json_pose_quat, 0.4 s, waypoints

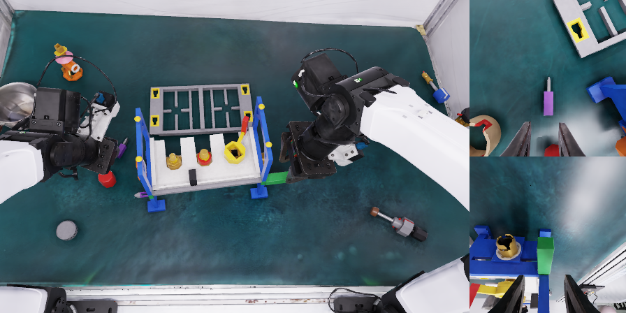R 260 -117 118, -5 29 -96, -99 -14 1, 43. L 333 254 51, 46 -18 -87, -37 -93 0, 26. Camera -14 21 724, 44 -5 -90, -2 -100 5
{"right": {"position": [0.260, -0.117, 0.118], "rotation": [0.096, -0.746, 0.649, 0.114], "gripper": 0.043}, "left": {"position": [0.333, 0.254, 0.051], "rotation": [0.047, 0.949, -0.180, 0.254], "gripper": 0.026}}

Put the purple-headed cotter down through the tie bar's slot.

{"left": {"position": [0.352, 0.241, 0.014], "rotation": [0.047, 0.949, -0.181, 0.253]}}
